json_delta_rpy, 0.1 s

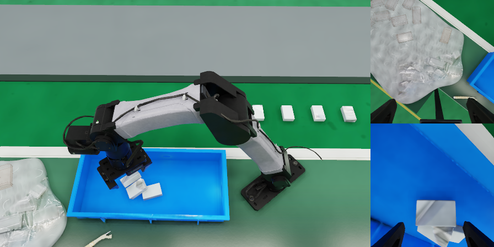R 242 17 50, -7 2 -100, -1 -100 -2, 78. L 275 354 295, 44 0 -90, 1 -100 0, 92. Camera -88 72 800, 42 -32 -85, -60 -80 0

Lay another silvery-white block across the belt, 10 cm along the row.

{"right": {"position": {"x": -0.4, "y": 0.0, "z": -1.3}, "grip": 0.86}}
